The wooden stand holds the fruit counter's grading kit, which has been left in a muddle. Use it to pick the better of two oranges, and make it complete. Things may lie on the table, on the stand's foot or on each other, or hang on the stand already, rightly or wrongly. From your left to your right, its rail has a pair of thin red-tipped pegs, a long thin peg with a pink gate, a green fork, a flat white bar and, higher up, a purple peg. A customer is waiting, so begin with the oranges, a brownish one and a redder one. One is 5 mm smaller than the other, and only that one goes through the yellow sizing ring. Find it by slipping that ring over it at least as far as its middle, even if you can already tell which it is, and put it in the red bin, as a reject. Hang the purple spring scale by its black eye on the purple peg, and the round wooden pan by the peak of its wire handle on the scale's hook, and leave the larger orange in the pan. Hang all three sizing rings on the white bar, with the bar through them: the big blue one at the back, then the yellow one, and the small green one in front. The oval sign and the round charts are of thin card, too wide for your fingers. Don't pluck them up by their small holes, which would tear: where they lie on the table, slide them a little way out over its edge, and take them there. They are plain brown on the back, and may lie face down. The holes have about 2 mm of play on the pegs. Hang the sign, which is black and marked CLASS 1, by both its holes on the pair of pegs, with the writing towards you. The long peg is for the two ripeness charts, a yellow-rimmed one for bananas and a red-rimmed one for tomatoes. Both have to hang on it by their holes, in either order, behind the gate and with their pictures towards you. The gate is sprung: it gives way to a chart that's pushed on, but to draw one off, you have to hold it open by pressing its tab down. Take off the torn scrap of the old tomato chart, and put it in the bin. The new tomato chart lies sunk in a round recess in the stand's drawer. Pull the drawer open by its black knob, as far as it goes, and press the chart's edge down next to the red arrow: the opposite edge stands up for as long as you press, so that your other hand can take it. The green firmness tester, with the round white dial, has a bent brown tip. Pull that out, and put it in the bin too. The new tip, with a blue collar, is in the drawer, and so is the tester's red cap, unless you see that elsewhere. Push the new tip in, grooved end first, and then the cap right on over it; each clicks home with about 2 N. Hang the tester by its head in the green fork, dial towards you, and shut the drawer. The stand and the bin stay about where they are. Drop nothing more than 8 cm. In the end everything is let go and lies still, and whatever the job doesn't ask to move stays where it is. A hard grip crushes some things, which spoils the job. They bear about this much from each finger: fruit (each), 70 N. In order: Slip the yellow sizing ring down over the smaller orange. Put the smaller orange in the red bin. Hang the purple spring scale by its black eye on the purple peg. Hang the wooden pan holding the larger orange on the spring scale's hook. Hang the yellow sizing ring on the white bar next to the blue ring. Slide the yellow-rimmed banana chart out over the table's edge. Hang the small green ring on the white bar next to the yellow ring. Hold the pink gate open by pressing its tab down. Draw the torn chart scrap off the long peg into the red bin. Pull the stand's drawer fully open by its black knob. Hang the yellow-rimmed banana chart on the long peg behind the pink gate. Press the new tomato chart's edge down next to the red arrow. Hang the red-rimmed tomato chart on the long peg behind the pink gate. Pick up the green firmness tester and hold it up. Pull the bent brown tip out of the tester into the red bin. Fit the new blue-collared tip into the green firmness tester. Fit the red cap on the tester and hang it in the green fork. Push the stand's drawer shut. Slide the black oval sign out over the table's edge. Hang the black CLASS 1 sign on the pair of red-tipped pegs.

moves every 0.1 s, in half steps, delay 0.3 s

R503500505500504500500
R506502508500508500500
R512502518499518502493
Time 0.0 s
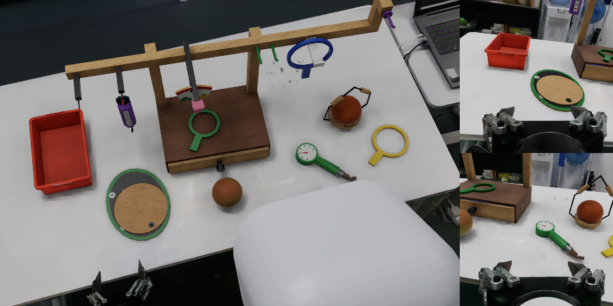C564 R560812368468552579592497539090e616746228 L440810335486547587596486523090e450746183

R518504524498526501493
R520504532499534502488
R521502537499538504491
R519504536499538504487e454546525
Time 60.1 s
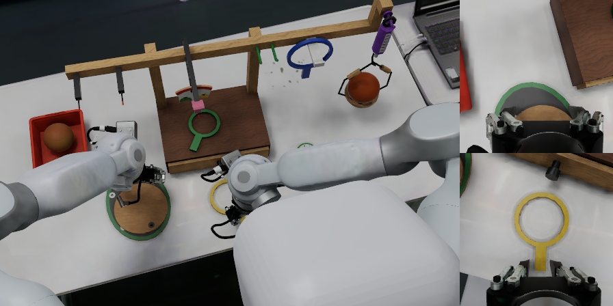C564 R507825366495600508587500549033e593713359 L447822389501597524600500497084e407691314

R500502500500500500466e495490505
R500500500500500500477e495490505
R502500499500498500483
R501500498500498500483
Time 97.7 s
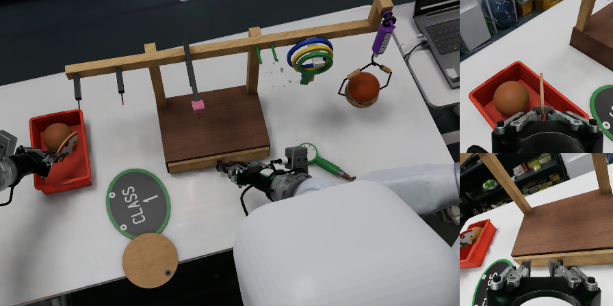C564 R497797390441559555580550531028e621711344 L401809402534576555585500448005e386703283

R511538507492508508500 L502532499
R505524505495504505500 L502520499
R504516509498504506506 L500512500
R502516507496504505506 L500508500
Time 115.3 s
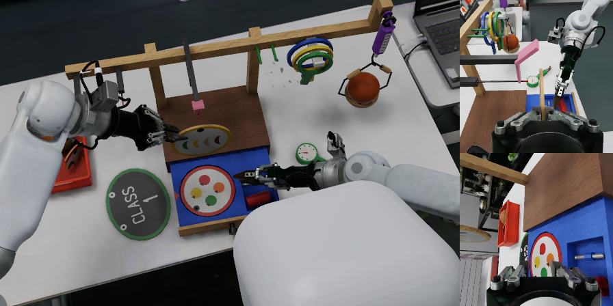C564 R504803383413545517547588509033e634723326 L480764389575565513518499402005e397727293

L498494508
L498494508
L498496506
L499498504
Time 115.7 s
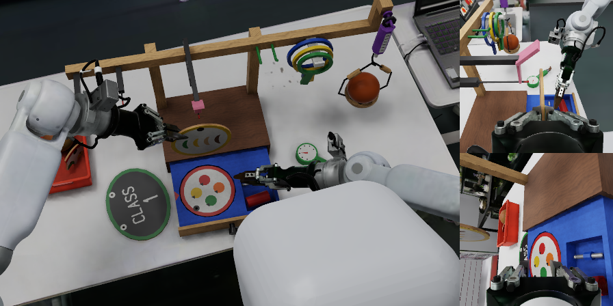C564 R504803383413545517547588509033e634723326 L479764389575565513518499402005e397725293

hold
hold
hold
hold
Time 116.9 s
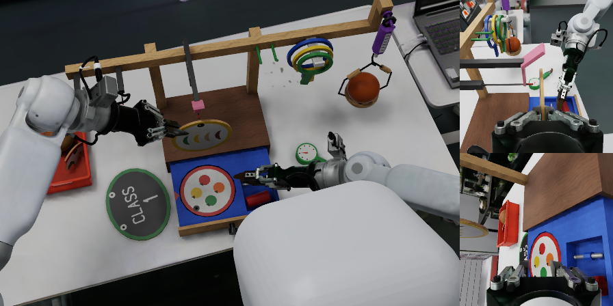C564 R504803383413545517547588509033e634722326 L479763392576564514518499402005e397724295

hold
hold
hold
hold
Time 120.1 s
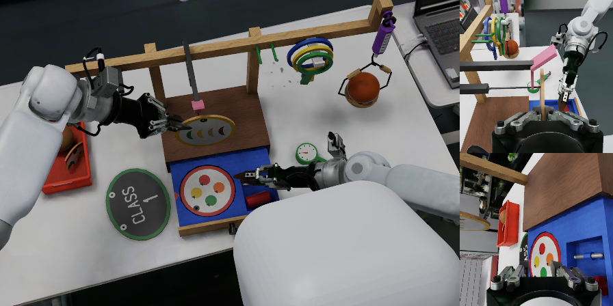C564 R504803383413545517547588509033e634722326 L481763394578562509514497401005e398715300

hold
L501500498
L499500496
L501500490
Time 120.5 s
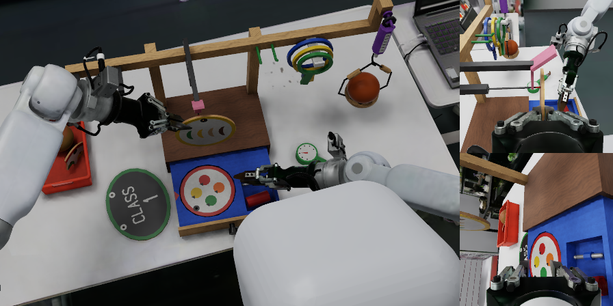C564 R504803383413545517547588509033e634722326 L481763394578562509514497401005e398715300

L502500486
L504502485
L504502485e493488494
L504502485e491486493
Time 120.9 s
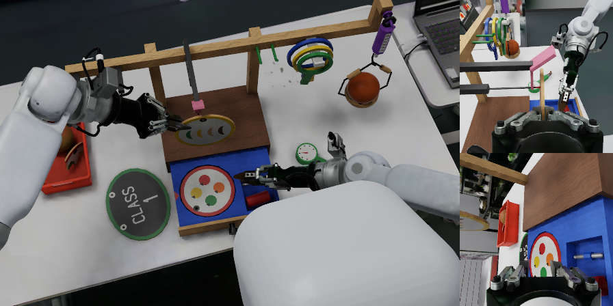C564 R504803383413545517547588509033e634722326 L481763394578562510515498401005e397715299

L501504488
L502502492
L501500496
L501500498
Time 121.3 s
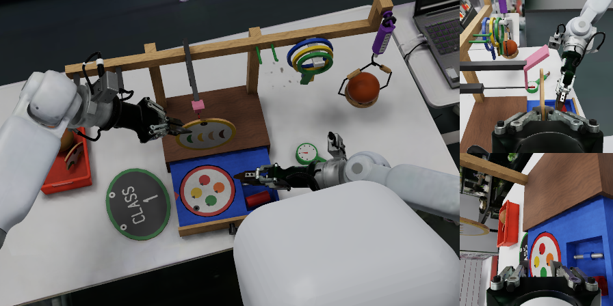C564 R504803383413545517547588509033e634722326 L481763392578562510515497401005e396714298

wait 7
L498500499499498502496
L492498498501496504496
L488498497503494505496
L489498501501494504496
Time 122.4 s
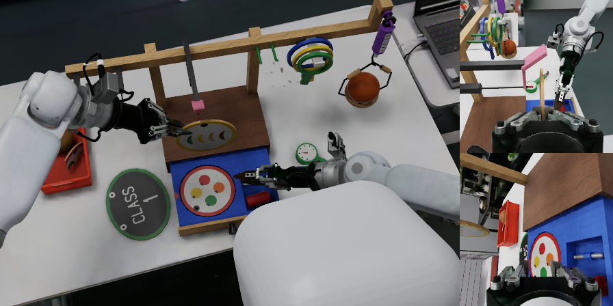C564 R504803383413545517547588509033e634722326 L481763391578562509515497401005e395713298

L493500504
L495498511
L496500514
L497500512
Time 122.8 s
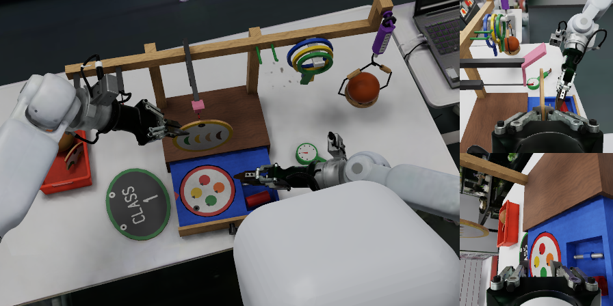C564 R504803383413545517547588509033e634722326 L480763391576564512517498402005e394713296

L498502506
hold
Le496490499
Le496490499
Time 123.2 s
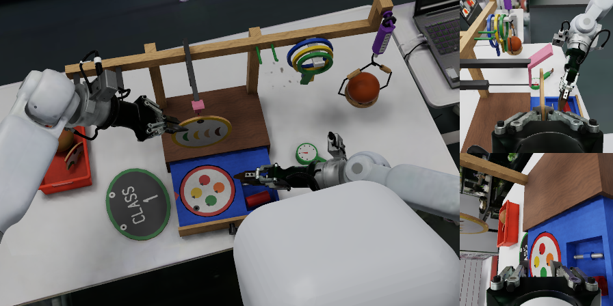C564 R504803383413545517547588509033e634722326 L479763393576564512518498402005e395712297

L496502501
hold
hold
hold
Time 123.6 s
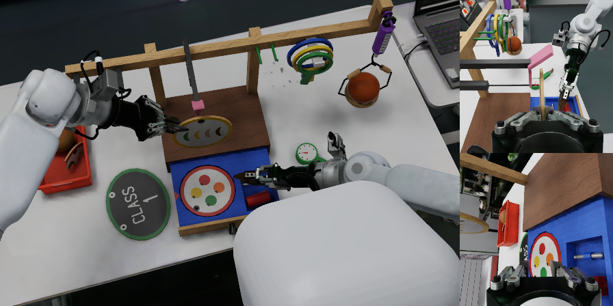C564 R504803383413545517547588509033e634722326 L480763393576564512518498402005e395711298

hold
hold
hold
hold
L499498502
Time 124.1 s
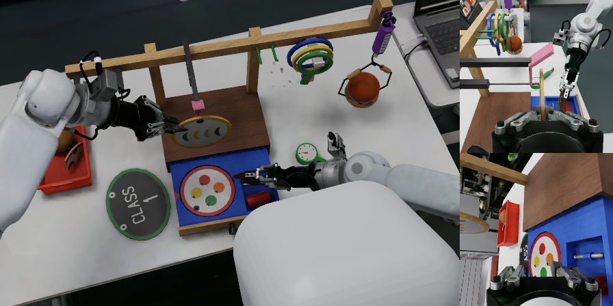C564 R504803383413545517547588509033e634722326 L479763393576564512518498402005e395711298

L499498502502498501496
hold
L500500500
hold
L501500504
L500500506
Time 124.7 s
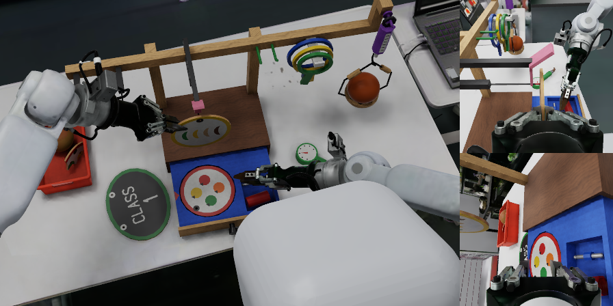C564 R504803383413545517547588509033e634722326 L479763394575564514519499402005e394711297

L500500508
L497500510
L497500510
L496498514
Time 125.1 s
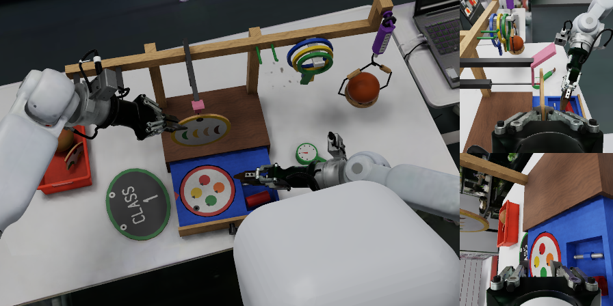C564 R504803383413545517547588509033e634722326 L479763394575564513519498402005e395711298

L498498516
L499500512
L497500512
L496500514e504486509
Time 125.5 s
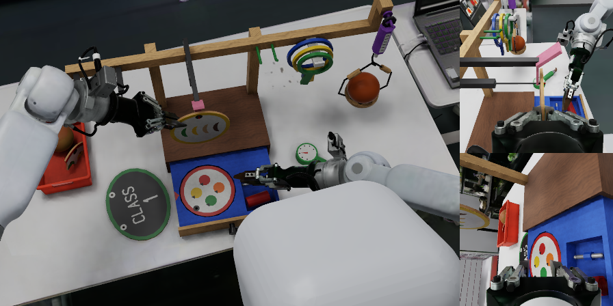C564 R504803383413545517547588509033e634722326 L478763396575564513519498402005e396711299

L496500514e504486509
L496502515
L498500516
L498500516
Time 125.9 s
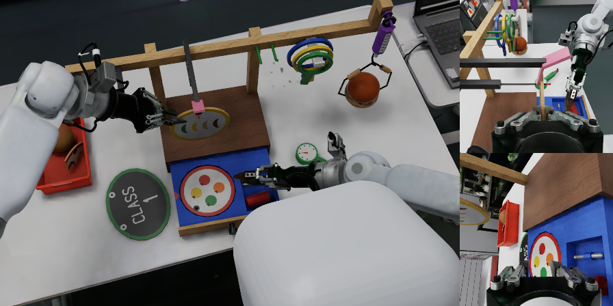C564 R504803383413545517547588509033e634722326 L478763398576564513519498402005e397710301

L496500515
L496500515
L496500515
L496500515
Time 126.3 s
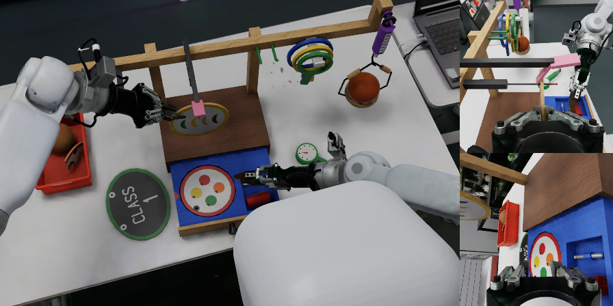C564 R504803383413545517547588509033e634722326 L478763401575564513519498402005e398709303

L496500515
L496500515
L496500515e505484512
L496500515e507484512
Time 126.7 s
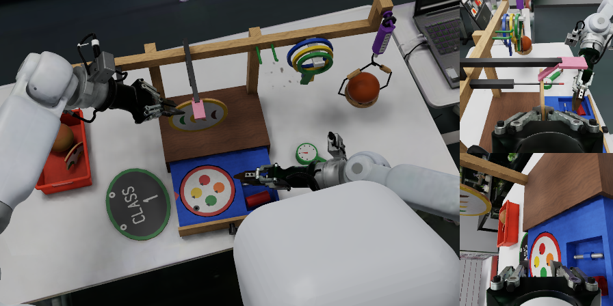C564 R504803383413545517547588509033e634722326 L477763404576564513519498402005e400709306

L496500515
L498500514
L496500514
L496500514
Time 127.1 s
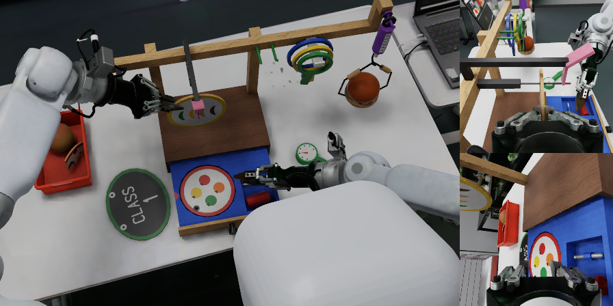C564 R504803383413545517547588509033e634722326 L477763407575564514519498402005e402707308

L496500514
L496500514
L497500510
L498500508
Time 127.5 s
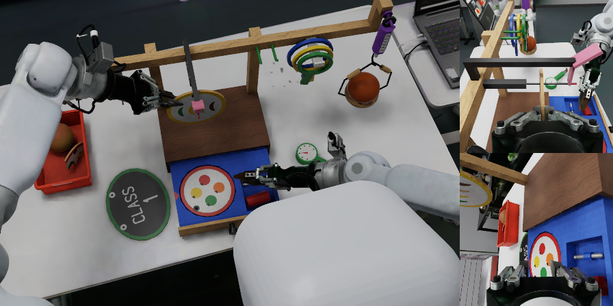C564 R504803383413545517547588509033e634722326 L476763409576564513519498402005e403707310

Le499486502
Le498486501
hold
hold
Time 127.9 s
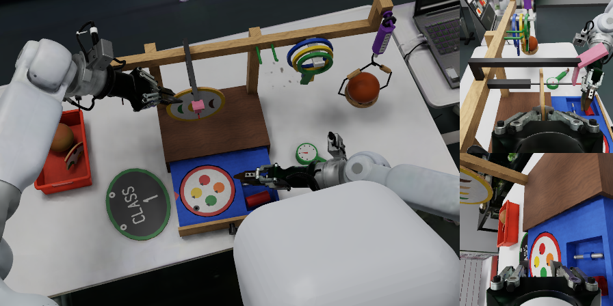C564 R504803383413545517547588509033e634722326 L476763410576564513519498402005e405707311

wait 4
L500500500502500501514
L501500498502500501514
L499500498500500500512
hold
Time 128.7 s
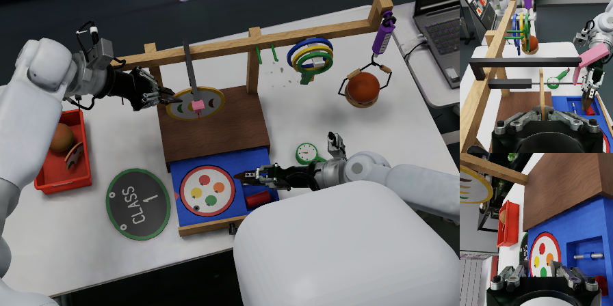C564 R504803383413545517547588509033e634722326 L476763411575564514519499402006e405705311

hold
hold
hold
L492492498
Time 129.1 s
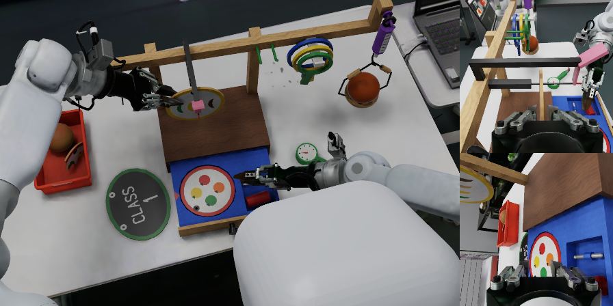C564 R504803383413545517547588509033e634722326 L476763411575564514519499402018e404705311

L482486497
L467470493498498501500
L457460490498496501500
L467458485495486505500
L484464477491478510500
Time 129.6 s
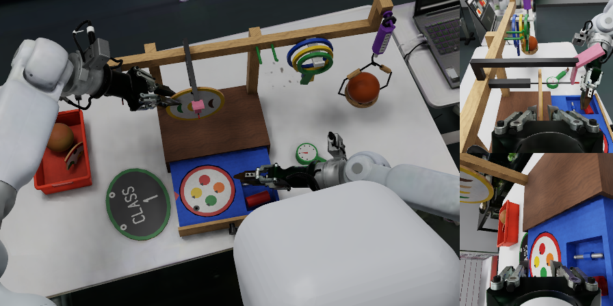C564 R504803383413545517547588509033e634722326 L474761410575565513519499402018e403704310

L505484468491476512500
L514502464490474514500
L515532461488474513500e473488462
L517546461491474512500e479490469
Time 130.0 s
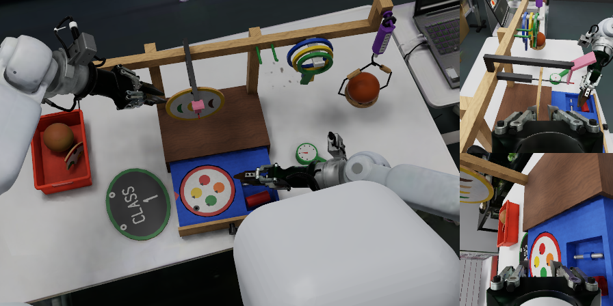C564 R504803383413545517547588509033e634722326 L468755407570569519532494405018e397700304

L511558461488474515494
L513558460488476515494
L514554462488476513493
L502560461487474517500
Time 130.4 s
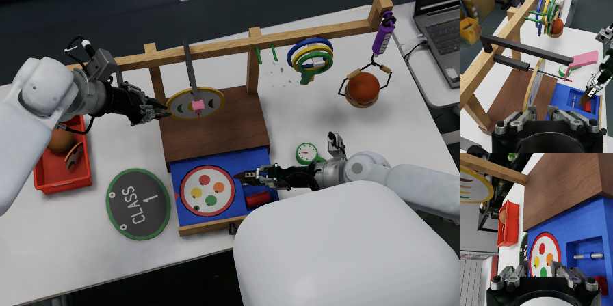C564 R504803383413545517547588509033e634722326 L469761401557577527552491415017e392696297

L502562463487474517500
L507562460487476517500
L506560462488476515500
L509558461488476515500
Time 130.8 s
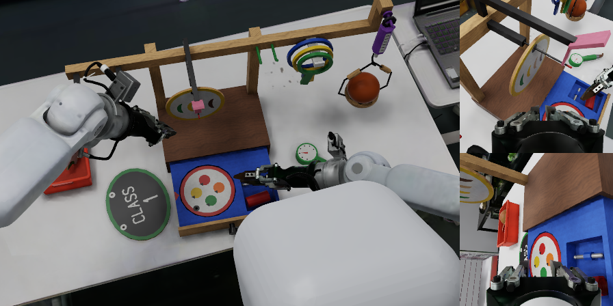C564 R504803383413545517547588509033e634722326 L472772395545584531570489429010e393685297

L510558463488474515500e528484533
L514556464488476513500e534484541
L510558470491480512491
L507560475492482512491
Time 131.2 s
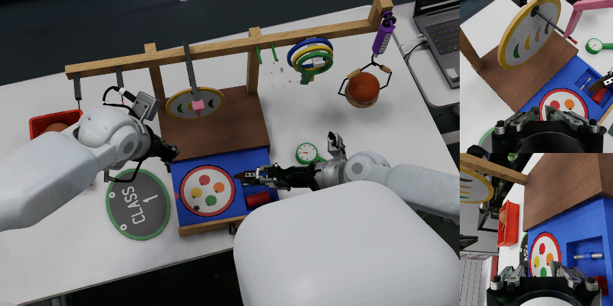C564 R504803383413545517547588509033e634722326 L472783389531590531582491443010e396679301

L508566477492484508500e536500541
L510568478492488506500e541500540
L497566482493488509500
L500562485494488507500
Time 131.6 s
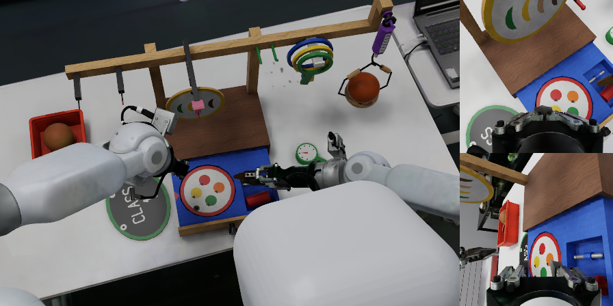C564 R504803383413545517547588509033e634722326 L474795383517594529592496460000e403679309

L504544486495494503500
L505536491497494503500e525502521
L502536494499494504500e529500524
L500532494499496504500
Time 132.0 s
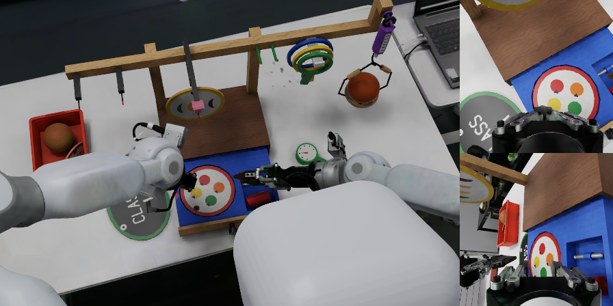C564 R504803383413545517547588509033e634722326 L475807380510596526595498468000e409681316

L496528499
L501528498
L501524496
L503520497e516500511
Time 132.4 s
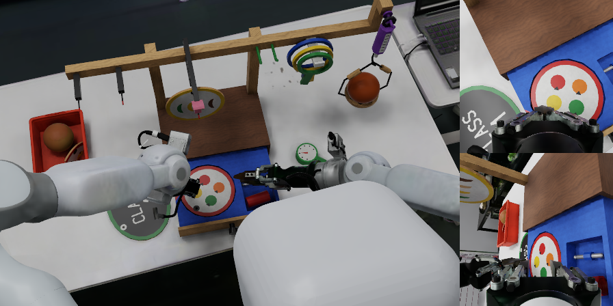C564 R504803383413545517547588509033e634722326 L475813379508596525596500472000e413682319

L502518499e517498513
L498516499
L497514503
L500514500
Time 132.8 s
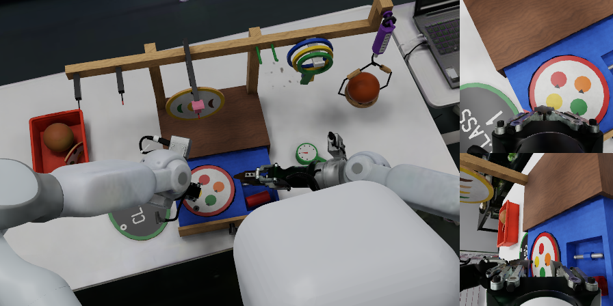C564 R504803383413545517547588509033e634722326 L476818378508597525596499472000e415684320

L503510497
L502506499
L502504499
L502504499
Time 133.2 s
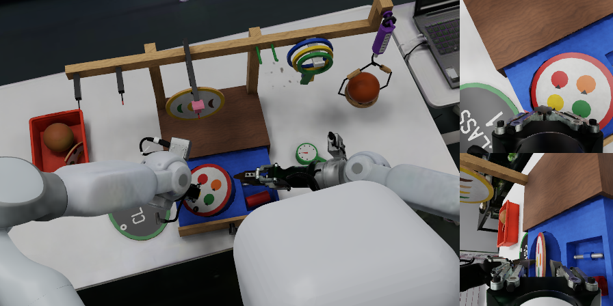C564 R504803383413545517547588509033e634722326 L475819379508597525596500472000e416684321

L502504499
hold
hold
hold
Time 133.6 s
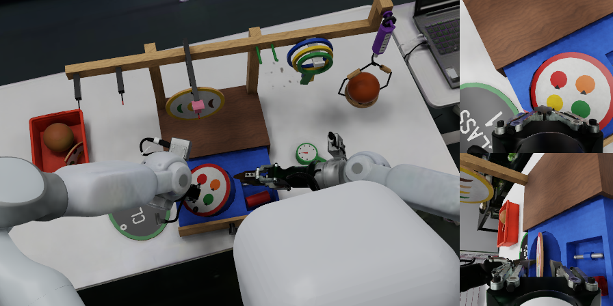C564 R504803383413545517547588509033e634722326 L475820379508597525596500472000e416684322

hold
hold
R495504503
R489506503
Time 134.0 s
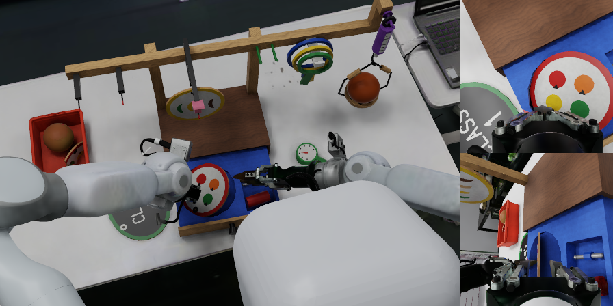C564 R504803383413545517547588509033e633723326 L475820379508597525596500472000e416685322

R477510502
R470512502501500498500
R468514504
R470512504
R476512504
R482510503
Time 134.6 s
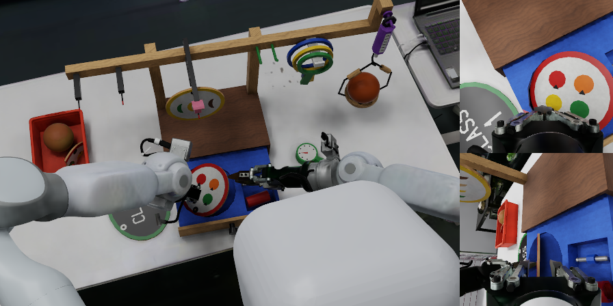C564 R500805384413546518548587509033e631725328 L475820379508597525596500472000e416685322

R485508502
R485508502
R485508502
R485508502
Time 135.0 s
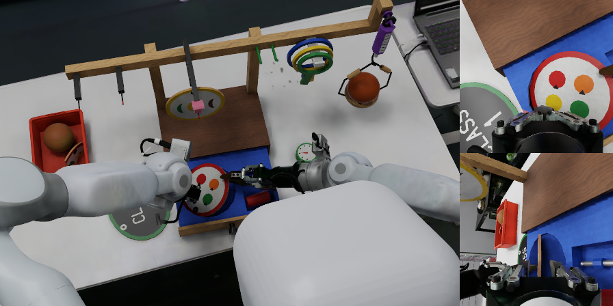C564 R496807385413546518548587509033e628727330 L475820379508597525596500472000e416685322

R485508502
R490506499501500498466
R496502499501500498466
R497498497500500500477
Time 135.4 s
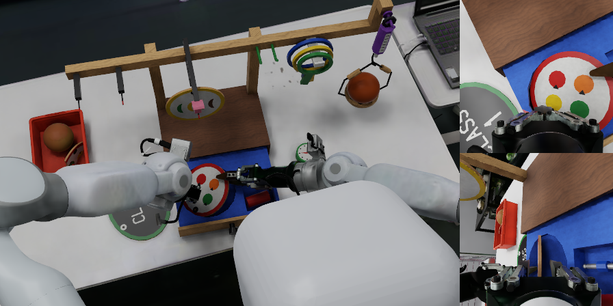C564 R494808385413546518548587509033e627729331 L475820379508597525596500472000e416685322

hold
hold
hold
hold
